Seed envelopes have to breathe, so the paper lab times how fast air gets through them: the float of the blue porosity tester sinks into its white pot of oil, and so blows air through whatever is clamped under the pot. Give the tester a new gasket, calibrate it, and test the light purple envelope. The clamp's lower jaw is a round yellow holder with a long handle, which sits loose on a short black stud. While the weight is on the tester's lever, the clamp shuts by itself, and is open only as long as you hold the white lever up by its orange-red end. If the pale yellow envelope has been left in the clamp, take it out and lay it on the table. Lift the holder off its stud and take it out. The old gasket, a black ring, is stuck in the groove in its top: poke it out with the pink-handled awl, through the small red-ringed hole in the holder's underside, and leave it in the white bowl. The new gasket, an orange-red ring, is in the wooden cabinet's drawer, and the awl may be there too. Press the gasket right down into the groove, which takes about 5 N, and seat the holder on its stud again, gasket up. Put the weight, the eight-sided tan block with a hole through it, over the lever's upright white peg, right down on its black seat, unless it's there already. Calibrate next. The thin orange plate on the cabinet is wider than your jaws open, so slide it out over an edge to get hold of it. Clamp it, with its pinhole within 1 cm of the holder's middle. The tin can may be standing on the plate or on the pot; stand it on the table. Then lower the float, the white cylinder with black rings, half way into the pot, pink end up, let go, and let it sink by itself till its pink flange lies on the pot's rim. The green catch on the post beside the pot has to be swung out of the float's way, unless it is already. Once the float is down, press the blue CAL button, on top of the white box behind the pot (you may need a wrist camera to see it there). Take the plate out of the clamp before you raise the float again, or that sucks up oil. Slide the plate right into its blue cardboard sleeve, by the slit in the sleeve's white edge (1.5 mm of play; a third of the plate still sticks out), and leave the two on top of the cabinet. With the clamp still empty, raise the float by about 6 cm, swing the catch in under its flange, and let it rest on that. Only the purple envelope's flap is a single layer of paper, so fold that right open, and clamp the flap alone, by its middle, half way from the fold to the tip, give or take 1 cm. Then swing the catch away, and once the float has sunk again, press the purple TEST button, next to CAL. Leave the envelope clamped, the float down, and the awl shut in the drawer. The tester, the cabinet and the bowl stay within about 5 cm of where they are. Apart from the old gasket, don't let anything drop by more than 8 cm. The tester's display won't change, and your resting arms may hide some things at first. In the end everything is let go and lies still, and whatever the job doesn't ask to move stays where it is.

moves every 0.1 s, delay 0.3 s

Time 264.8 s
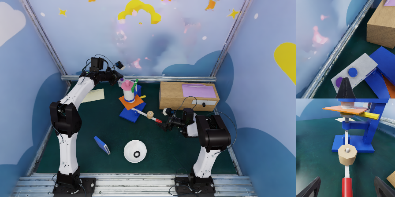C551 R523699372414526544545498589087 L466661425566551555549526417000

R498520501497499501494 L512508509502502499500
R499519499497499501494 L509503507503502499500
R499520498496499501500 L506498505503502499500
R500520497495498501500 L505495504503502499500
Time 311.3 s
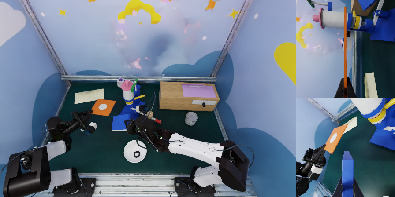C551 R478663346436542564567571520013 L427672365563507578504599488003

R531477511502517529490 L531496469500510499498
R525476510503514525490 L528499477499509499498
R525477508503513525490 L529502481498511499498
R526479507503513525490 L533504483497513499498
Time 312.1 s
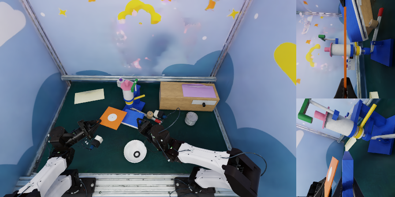C551 R494664349444523580543590504013 L445667348577503564502600493003

R529485507503514524490 L531477500507514500498
R530488507502514525490 L533479499507515500498
R525488506502512521490 L526482498506512500498
R524489506502512521490 L514486501506506500498
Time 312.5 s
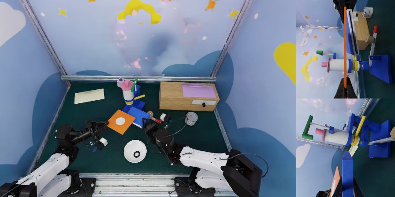C551 R500665350452515586529596500013 L455667346585504552501600491003

R522490506502512520490 L504487502507502500498
R523495506502511518490 L501488503506501500498
R519497505501509514490 L501489503506501500498
R516496503501507511490 L501489503505501500498
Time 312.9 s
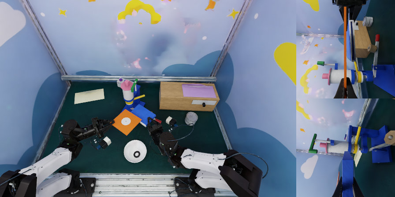C551 R507666352460508591514599497013 L462665346590503543500600493003

R512495502501505509490 L502490502505501500498
R511498502501505507490 L502490502505501500498
R510499502501504506490 L502490502504501500498
R509501501500504505490 L501490502504501500498
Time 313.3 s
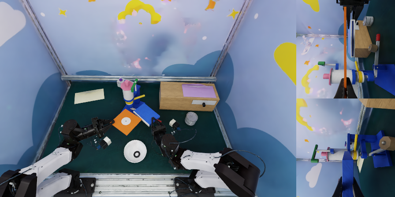C551 R512668353467506594505600496013 L462664346590503543499600494003

R508498501501503505490 L501491502504501500498
R505494501501502504490 L501495500
R502492501502501503490 L501499499
R502492501502501503490
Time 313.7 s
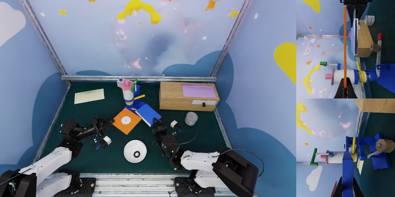C551 R514670353470506595503600495013 L462663346590502543499600497003

R502492501502501503490
R502492501502501503490
R502492501502501503490
R502492501502501503490
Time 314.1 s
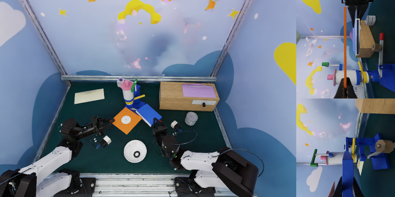C551 R515670353471506595503600494013 L462662346590501543499600498003

R502493501502501503490
R501494501
R501495500
R500497500
hold
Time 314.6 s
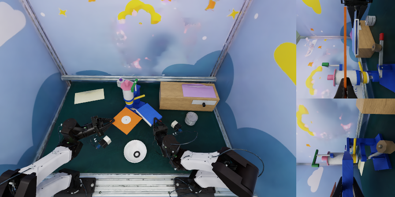C551 R515669354471505596502600495014 L462662346590501543499600499003

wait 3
L501508500498498499498
L502517499497496499498
L504520497496497498498
L506521494496499498498
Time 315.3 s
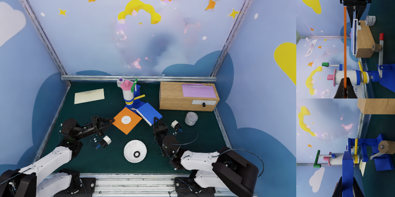C551 R515668354471504596500600496014 L462662346590501543499600499003

L507514495497500497498
L507511494498500497498
L507511494498501498498
L507512493497501498498
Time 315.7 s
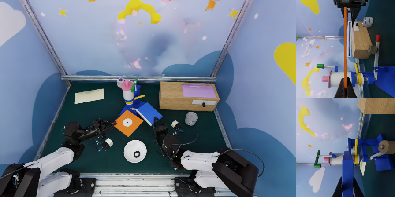C551 R515668354471504596500600496014 L464667345591502542499600497003

L506512495497500499498
L505512495497500499498
L502509497497499499498
L501506498498499499498
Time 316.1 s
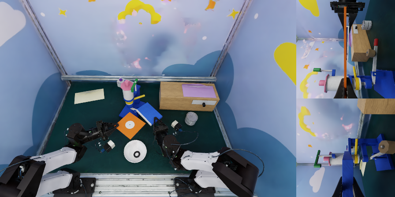C551 R515668354471504596500600496014 L467670343592501540500600496003

L502503499500500499498
L504504499500501500498
L505506499500502500498
L504501499502502500498
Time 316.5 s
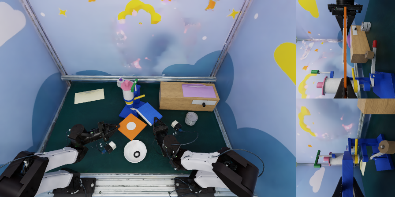C551 R515668354471504596500600496014 L468671343592501539501600496003

L504496499504502500498
L503493499504502500498
L502494499503502500498
L502496498
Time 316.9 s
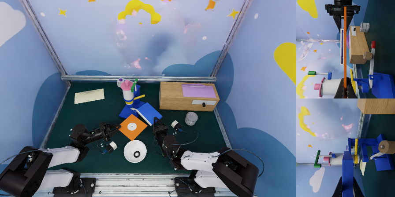C551 R515668354471504596500600496014 L469673343592502538500600495003

L501498498
L501498498
L501498498
L501498499
